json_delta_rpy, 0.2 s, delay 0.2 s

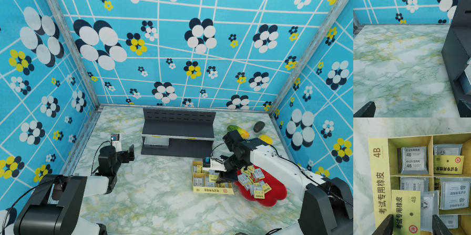R 255 -146 88, -5 34 -94, 100 -5 -7, 43. L 388 304 82, 92 2 -40, 3 -100 1, 93. Camera -51 45 797, 67 0 -74, 3 -100 3

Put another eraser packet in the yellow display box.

{"right": {"position": {"x": 0.6, "y": -0.7, "z": 0.9}, "rotation": {"roll": 0.0, "pitch": 0.1, "yaw": 0.1}, "grip": 0.42}}
